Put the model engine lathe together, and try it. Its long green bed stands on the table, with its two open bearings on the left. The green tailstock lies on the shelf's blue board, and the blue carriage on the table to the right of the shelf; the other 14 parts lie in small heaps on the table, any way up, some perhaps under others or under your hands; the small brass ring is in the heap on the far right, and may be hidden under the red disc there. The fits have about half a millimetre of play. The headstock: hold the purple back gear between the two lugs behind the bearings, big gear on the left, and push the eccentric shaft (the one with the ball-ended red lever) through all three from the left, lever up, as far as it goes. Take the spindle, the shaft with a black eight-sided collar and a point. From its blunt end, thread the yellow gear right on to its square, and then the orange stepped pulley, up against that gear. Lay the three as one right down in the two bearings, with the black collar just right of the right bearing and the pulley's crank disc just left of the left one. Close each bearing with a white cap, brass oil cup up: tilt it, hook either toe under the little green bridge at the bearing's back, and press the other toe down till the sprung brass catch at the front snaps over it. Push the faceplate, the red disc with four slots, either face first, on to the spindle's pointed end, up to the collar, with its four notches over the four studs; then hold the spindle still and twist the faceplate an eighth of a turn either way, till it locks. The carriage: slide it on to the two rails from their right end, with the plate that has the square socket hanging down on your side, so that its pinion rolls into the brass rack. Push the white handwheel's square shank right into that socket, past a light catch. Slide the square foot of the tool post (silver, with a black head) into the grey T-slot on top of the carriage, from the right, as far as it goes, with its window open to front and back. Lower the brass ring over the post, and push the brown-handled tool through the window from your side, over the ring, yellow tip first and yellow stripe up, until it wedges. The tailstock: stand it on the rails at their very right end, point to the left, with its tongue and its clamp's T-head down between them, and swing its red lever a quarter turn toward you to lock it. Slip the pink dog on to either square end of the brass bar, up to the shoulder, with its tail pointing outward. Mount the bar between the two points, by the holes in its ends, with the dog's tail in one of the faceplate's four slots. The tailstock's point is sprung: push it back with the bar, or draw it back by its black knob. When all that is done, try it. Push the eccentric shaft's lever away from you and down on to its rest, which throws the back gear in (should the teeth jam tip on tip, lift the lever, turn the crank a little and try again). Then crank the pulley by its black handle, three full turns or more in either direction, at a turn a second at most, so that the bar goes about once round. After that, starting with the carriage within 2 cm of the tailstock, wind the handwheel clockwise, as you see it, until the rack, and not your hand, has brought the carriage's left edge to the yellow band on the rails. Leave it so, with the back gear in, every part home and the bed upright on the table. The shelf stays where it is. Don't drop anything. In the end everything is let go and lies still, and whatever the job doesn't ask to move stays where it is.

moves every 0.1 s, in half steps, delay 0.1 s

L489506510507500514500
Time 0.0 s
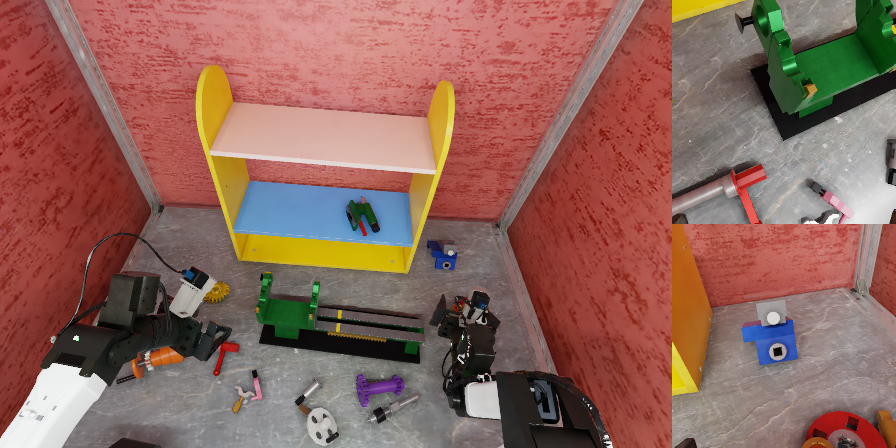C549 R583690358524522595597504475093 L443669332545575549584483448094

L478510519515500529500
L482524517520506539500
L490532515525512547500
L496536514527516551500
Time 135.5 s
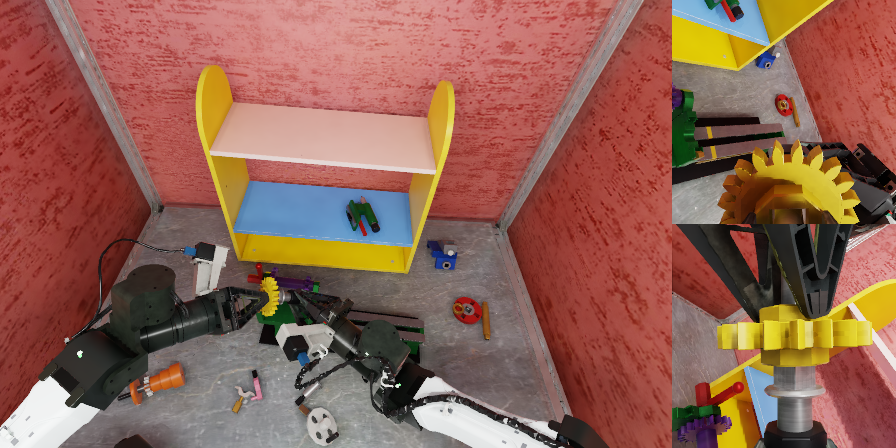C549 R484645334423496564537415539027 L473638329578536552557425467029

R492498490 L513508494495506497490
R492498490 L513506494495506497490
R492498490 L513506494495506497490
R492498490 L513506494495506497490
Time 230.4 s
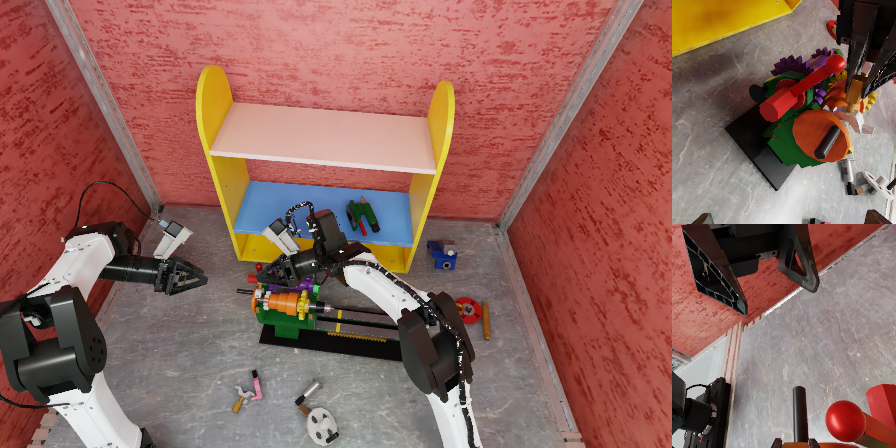C549 R461671358406532485509563577013 L431672360587546516544439434070

R499494497
R499496497
R499496497
hold
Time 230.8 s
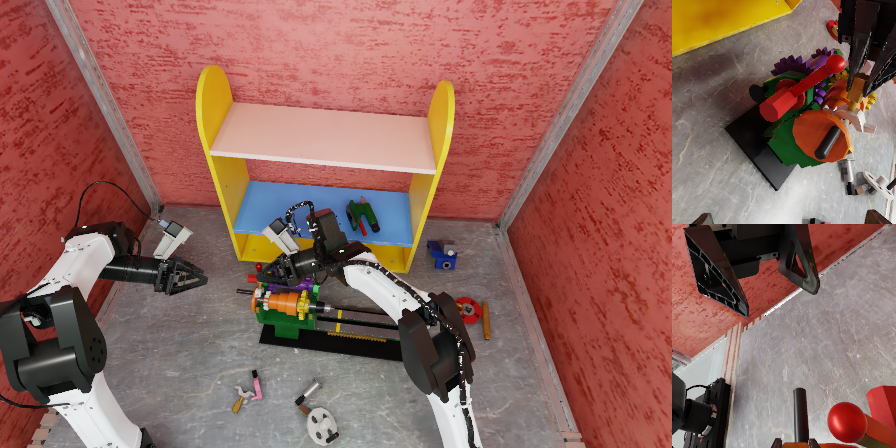C549 R461670359406532485509563577013 L431672360587546516544439434070

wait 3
R499500494498496499490
R497500491500494496490
R497502491499494497490
R498512492498496496490
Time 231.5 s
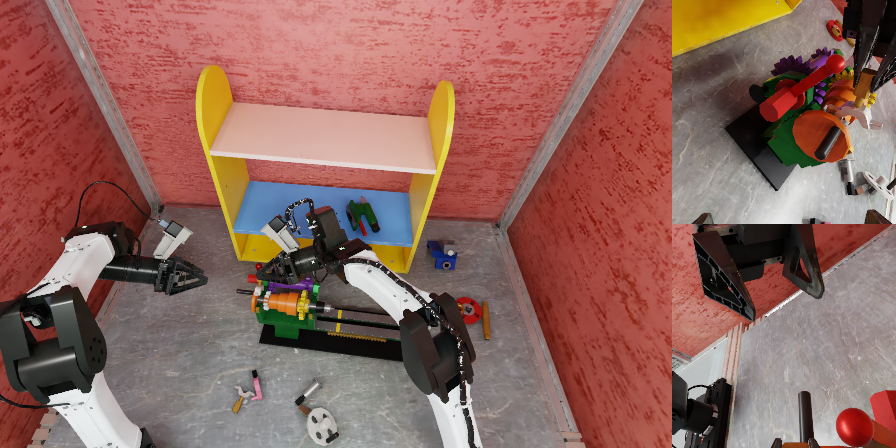C549 R460667359406532485508560579013 L431672360587546516544439434070

R501526491492496495490
R502530489490496494490
R501528491492498495490
R500530493492498495490
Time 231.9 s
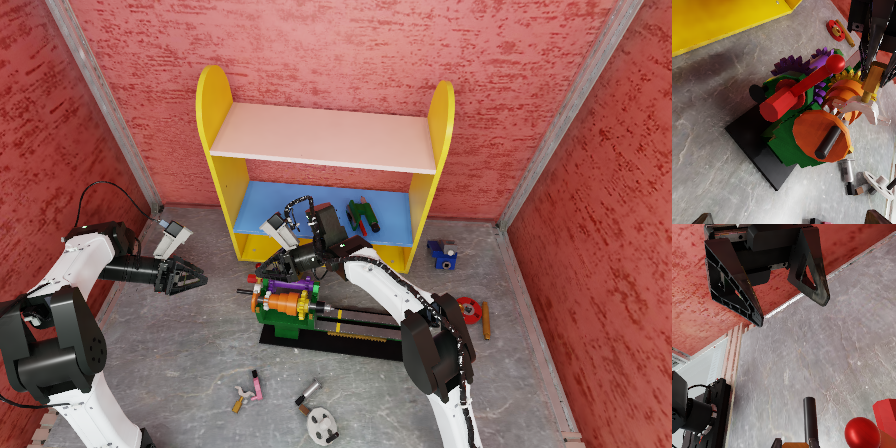C549 R461666359407532485508560580013 L431672360587546516544439434070

R500530493491498496490
R500528493491498496490
R499526494492498497490
R499526494492498497490
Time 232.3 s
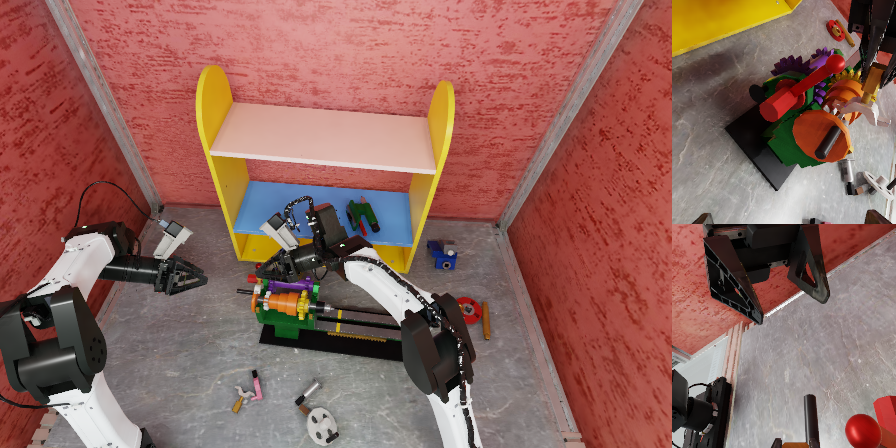C549 R461667358407533485508560579013 L431672360587546516544439434070

R500524496492498497490
R500524496494498498490
R499522497
R498518499
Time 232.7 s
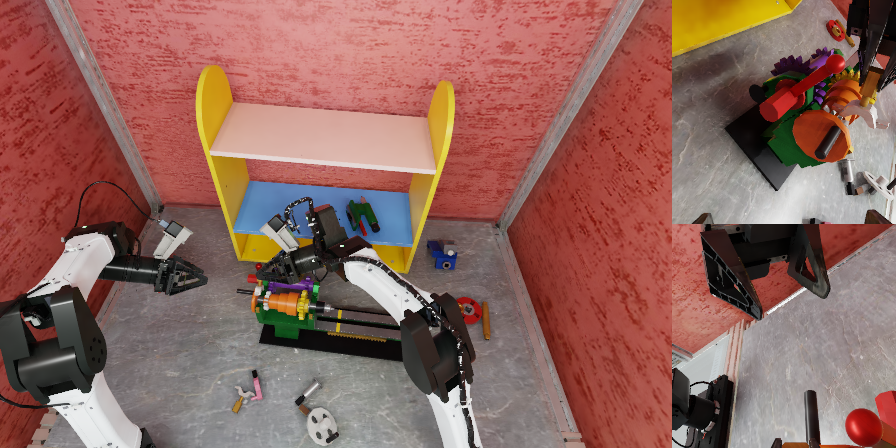C549 R461669358407533483508562578013 L431672360587546516544439434070

R497508501
hold
R499494502
R499492502
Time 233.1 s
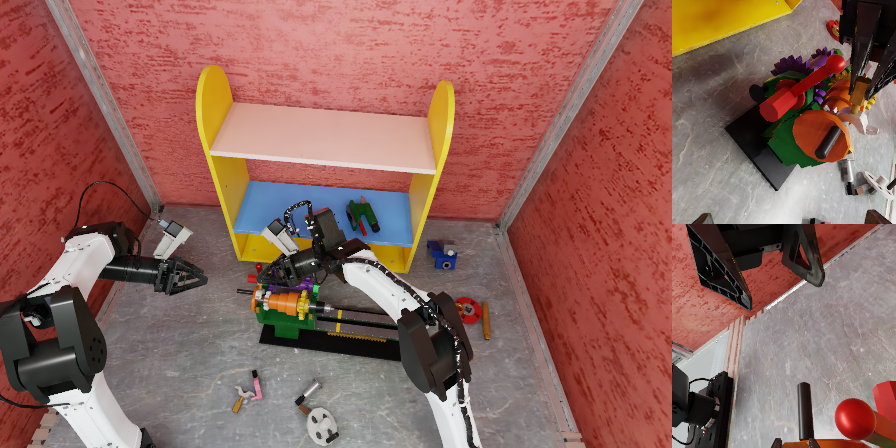C549 R461671357407534482508563577013 L431672360587546516544439434070

R499494502
R499494502
R499494502
R500496500
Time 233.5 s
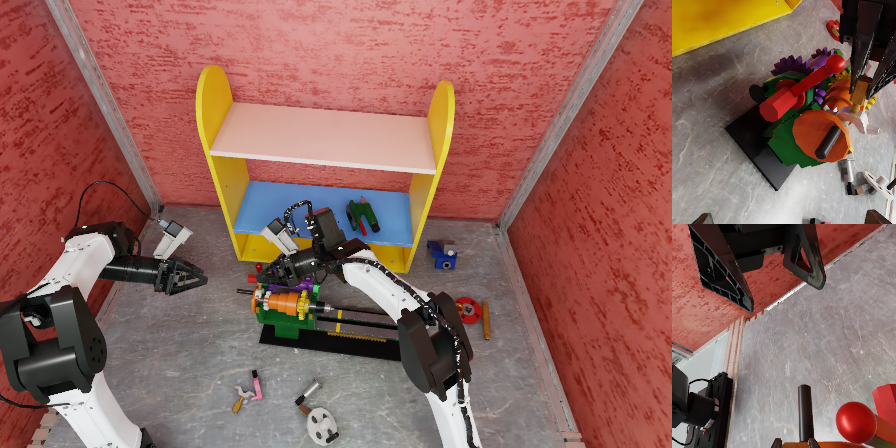C549 R461670358407533483508563578013 L431672360587546516544439434070

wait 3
R499496502500500504490
R498496503496498509490
R499496502496498509490
R498494503500498507490
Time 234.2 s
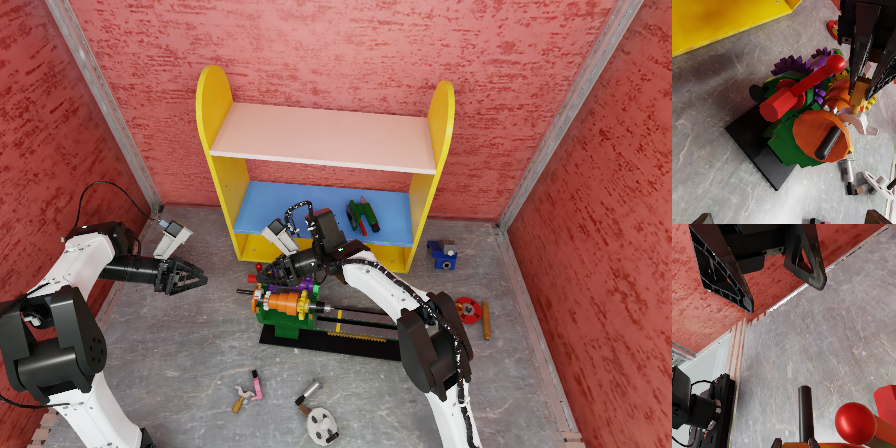C549 R461671358407531482506564576013 L431672360587546516544439434070

R498494503
R498494503
R498494503
R498494503
R498494503
R498494503
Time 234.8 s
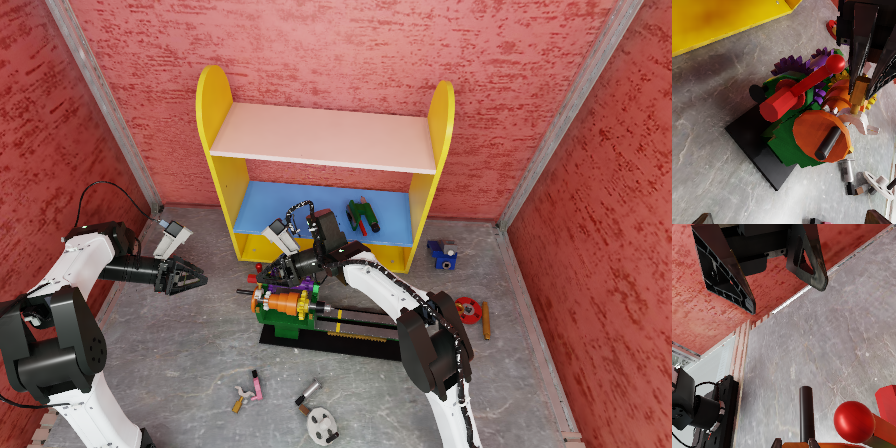C549 R461670358406530481506565576013 L431672360587546516544439434070

R498496503
R498496503
R498496503
R498496503
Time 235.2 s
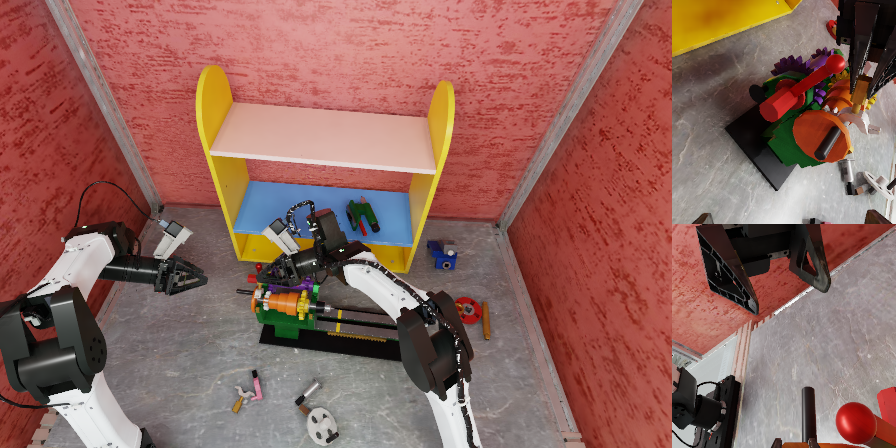C549 R461670358406529481504565576013 L431672360587546516544439434070

R496498502
R496496502
R498496503
R498498503
R498498503
R498496503
R495498504
R495498504
R495498504
R495496504
R495496504
R495496504
R495496504
R493496503
R493496503
R495496504
R493496503
R493496503
R493496503
R493496503
R493496503
R493496503
R493496503
R493496503
R493496503
R493500503
R494506501
R496510502
R495514504
R495516504
R493518503
R492520502
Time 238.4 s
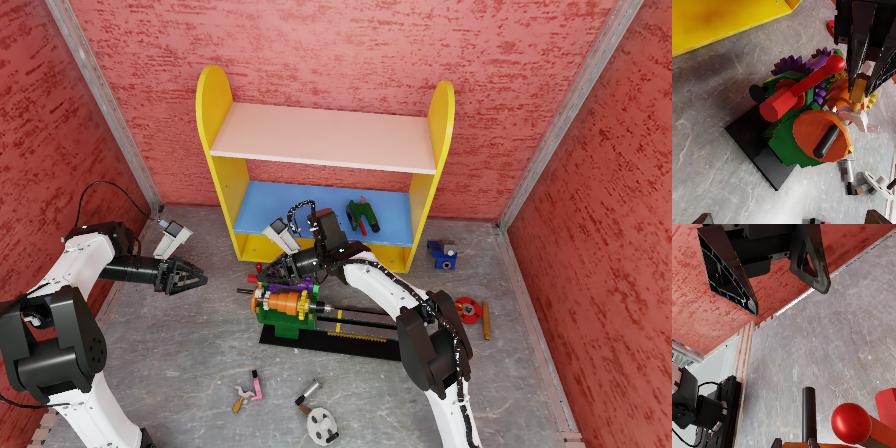C549 R461670358406528480503565576013 L431672360587546516544439434070

R490522501
R490522501
R488524500
R491528499506502499490
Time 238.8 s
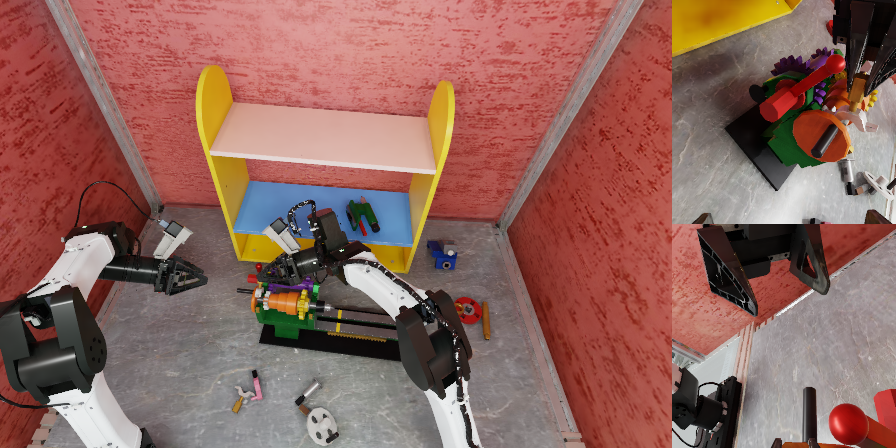C549 R461670358406527480503565576013 L431672360587546516544439434070

R493530500508502498490
R493530500507502497490
R493530500506504494490
R493530500506504494490
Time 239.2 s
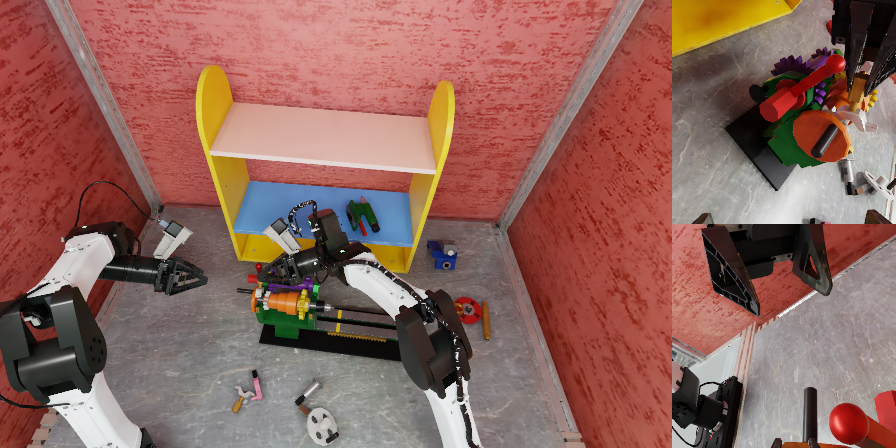C549 R461670358406526480501565576013 L431672360587546516544439434070

R493530500506504494490
R493530500506504494490
R493530500506504494490
R493530500506504494490
R493530500506504494490
R493530500506504494490
R493530500506504494490
R493530500506504494490
R493530500506504494490
R493530500506504494490
R490524501504504493490
R490518501504504493490
R491512499503504495490
R491508499503504495490
R491502499502504494490
R491496499502504494490
R491496499502504494490
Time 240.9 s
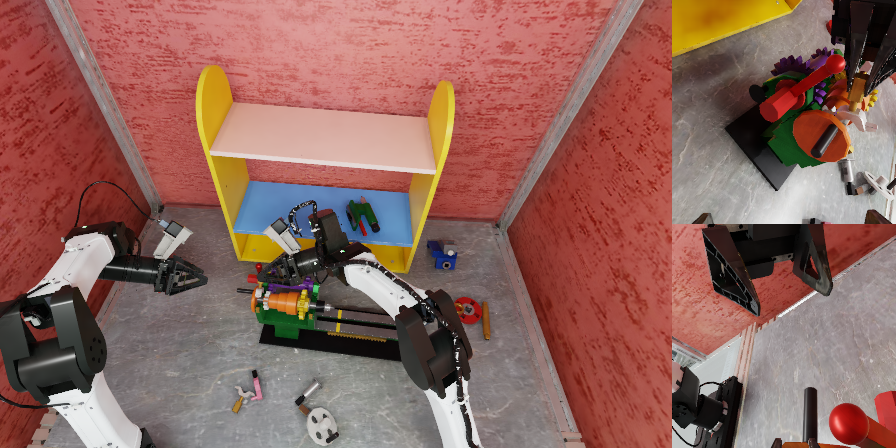C549 R461670358406526479501565576013 L431672360587546516544439434070

R491496499503504495490
R491496499503504495490
R491496499502504497490
R491496499502504497490
R491496499503504495490
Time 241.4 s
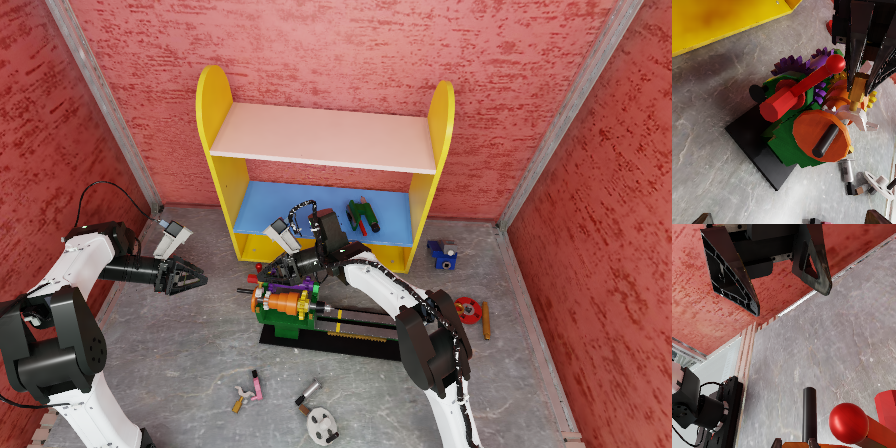C549 R461670358406526480502565576013 L431672360587546516544439434070

R491496499505504496490
R491496499
R492496497
R491496496
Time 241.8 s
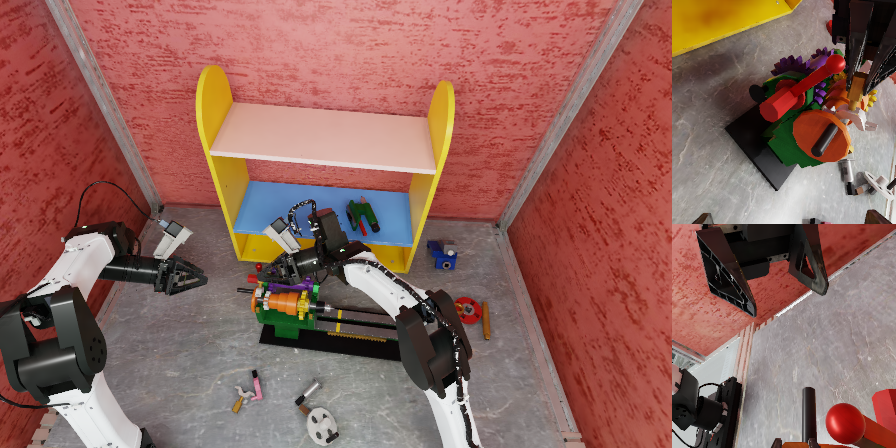C549 R461670359406527480503565576013 L431672360587546516544439434070

R491496496
R491496496
R491496496
R491496496 L508498491512510500500
R491496496 L518496483524520503500
R491496496 L523494475533528507500
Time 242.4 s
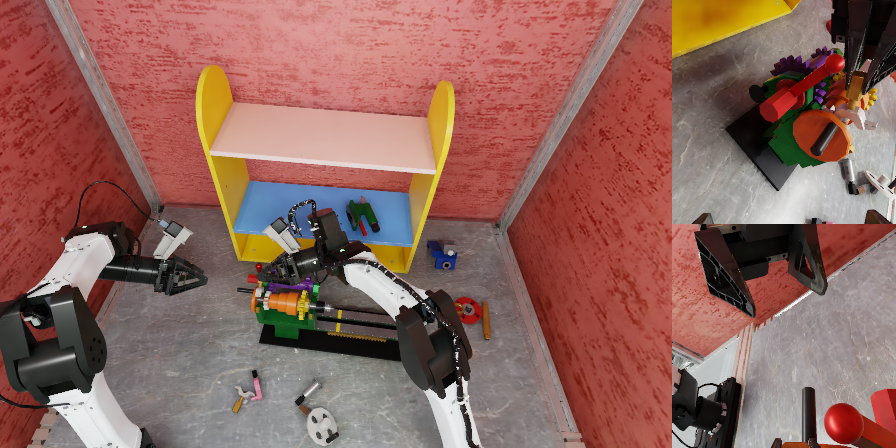C549 R461671359406527481503565576013 L431672360587546516543442431070

R491496496 L529492469536532507500
R491496496 L529492466536532507500
R491496496 L525492464533530507500
R491496496 L523492465529526507500
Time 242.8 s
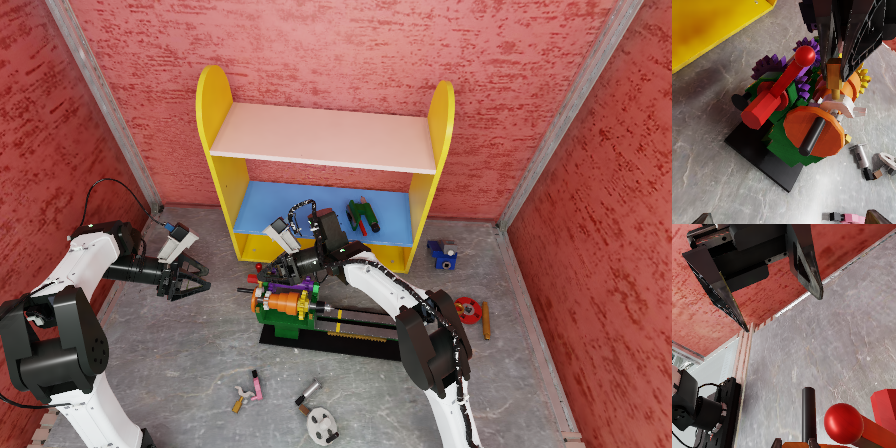C549 R461671359406527481504565576013 L435671358588546512534458416070

R491496496 L517496470518518505500
R491496496 L515498469516518505500
R491496496 L515500469516518505500
R491496496 L519500467517520506500
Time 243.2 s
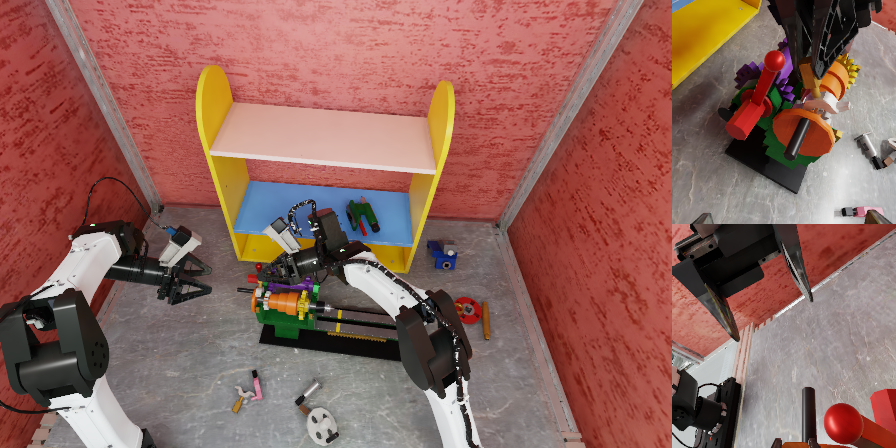C549 R461671359406527481504565576013 L437670356588546510527468409070

R491496496 L518500469516520505500
R491496496 L513500473508514505500
R491496496 L508502477502510504500
R491496496 L506504480500506504500
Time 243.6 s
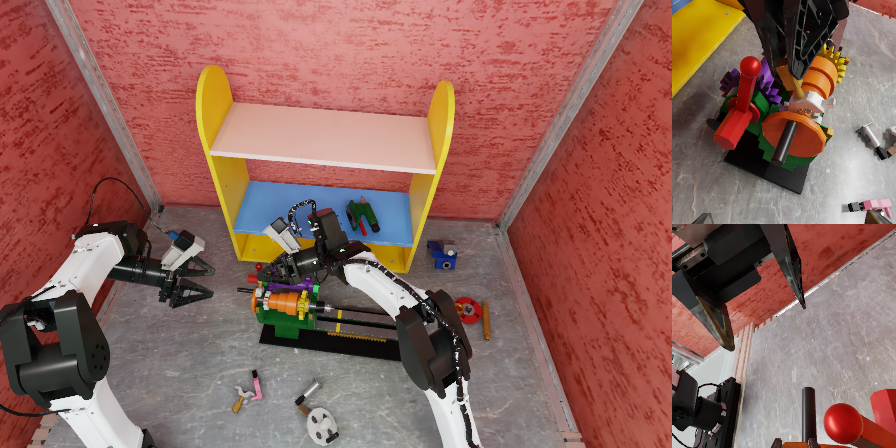C549 R461671359406527481504565576013 L438669355588546508522476405070

R491496496 L506504480498504503500
R492496495 L506502480
R492496495 L505502484
R491496496 L502502489
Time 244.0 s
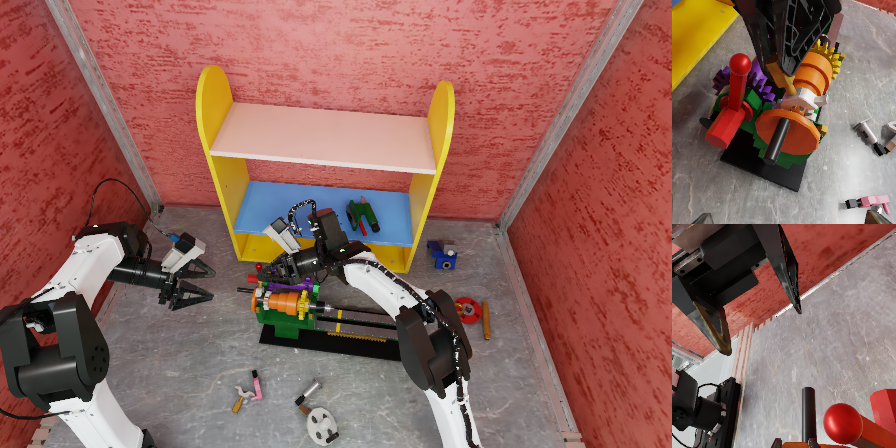C549 R461671359406528481504565576013 L439669353588547507520476405070

R492494495 L502504494
R492494495 L499502497
R492494495 L500500500
R492496495
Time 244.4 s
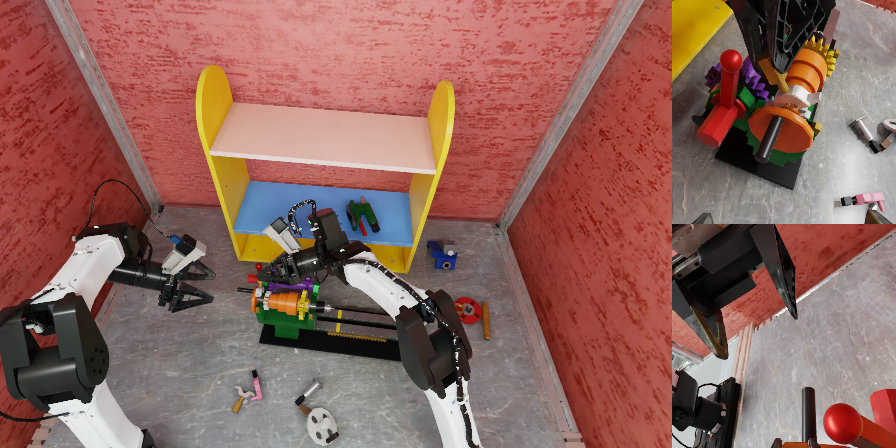C549 R461671359406528481504565576013 L439670352588548506520475405070

R492496495
R492496495
R492496495
R493496493
R493496493
R493496493
R493496493
R493496493
R493496493
R493496493
R493496493
R493496493
R493496493
R493494493
R493496493
R493496493
R493496493
R493496493
R493494493
R491494487
R489494484
R489494484
R489494484
R489494484
R489494484
R489494484
R489494484
R489494484
R489494484
R489494484
R489494484
R489494484
R489494484
R489494484
R489494484
R489494484
R489494484
R489494484
R489494481
R486494477506502499490
R488494478506502499490
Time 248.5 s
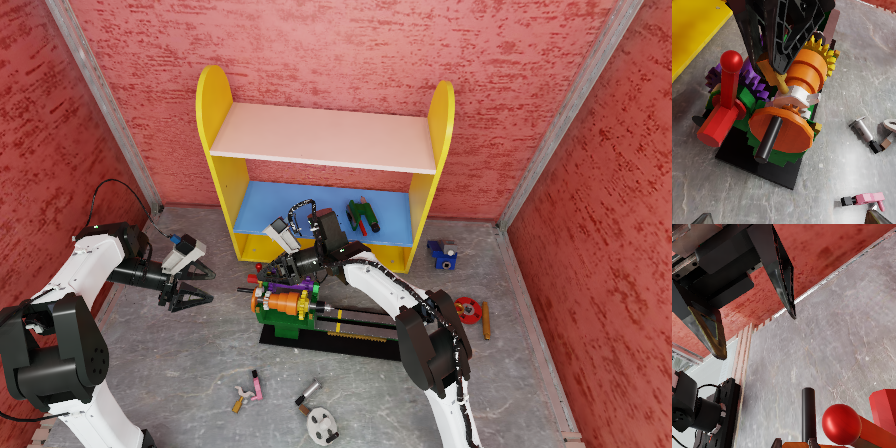C549 R461671359406528481504566575013 L439670352588548506520475405070

R488494478506500499490
R488494478
R488494478
R488494478
R488494478
R488494478
R488494478
R488494478
R488494478
R488494478
R488494478
R488494478
R488494478
R488494478
R488494478
R488494478
R486494474
R484494473
R484494473
R486494474
R486494474
R486494474
R486494474
R486494474
R486494474
R486494474
R486494474
R486494474
R486494474
R485494471
R486494474
R486494474
R486494474
R486494474
R486494474
R488498474
R490502475
R492508476
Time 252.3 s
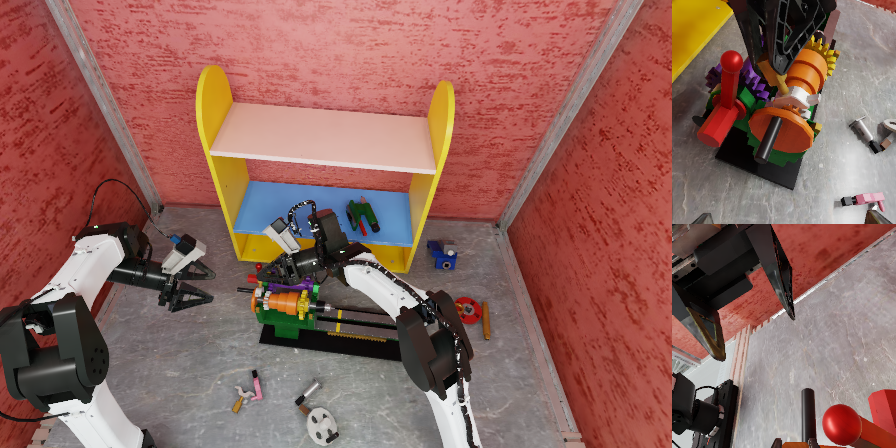C549 R461671359406528482505565576013 L439670352588548506520475405070

R493512477
R492512476
R492514476
R489514476
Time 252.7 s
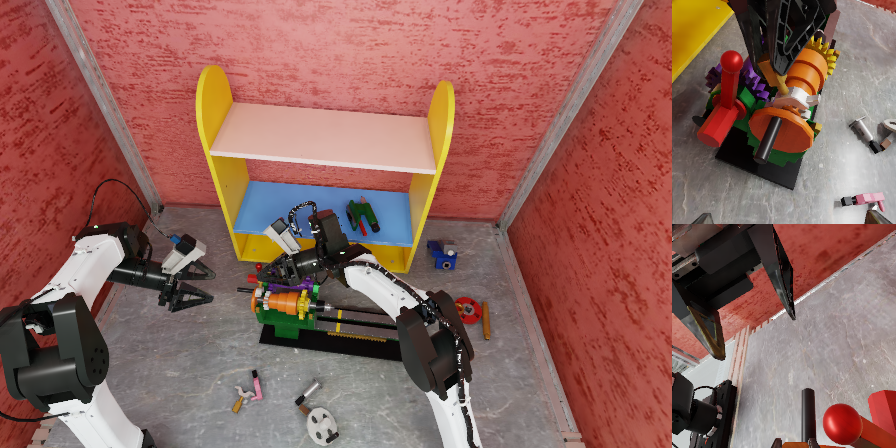C549 R461671359405527483505564577013 L439670352588548506520475405070

R489516476
R486516477
R486518477
R486520477
R485522479
R487522480503498495490
R488524478503498495490
R490526479503498495490
R490526479505498496490
R490526479503498495490
